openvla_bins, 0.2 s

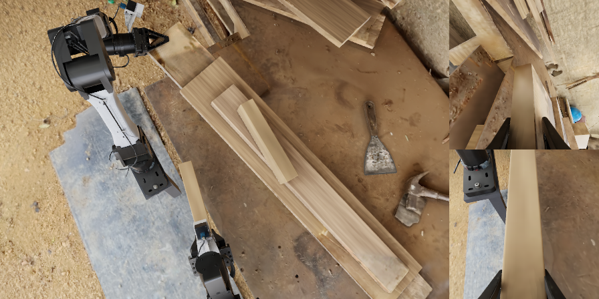R -50 228 893, -23 -49 84, 96 -28 10, 40. L -179 -320 999, 93 -18 32, 34 9 -94, 34. Camera 1004, 0 -25 -97

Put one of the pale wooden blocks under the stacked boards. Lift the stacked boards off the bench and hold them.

108 119 142 123 134 138 0 126 130 127 129 128 126 0
